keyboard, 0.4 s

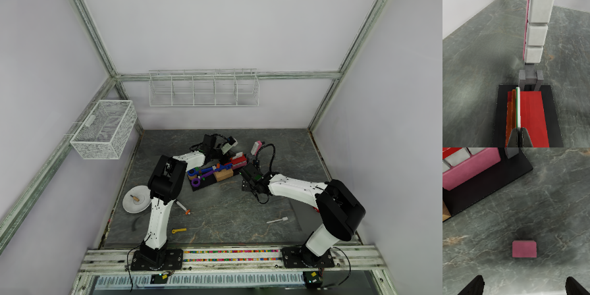R 168 805 426, 5 87 50, 99 0 -11, 73. L 73 775 589, 80 49 34, 40 -2 -91, 3. Camera 871, 1 77 64, 100 -1 0

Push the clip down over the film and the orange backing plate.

L> r1 z15
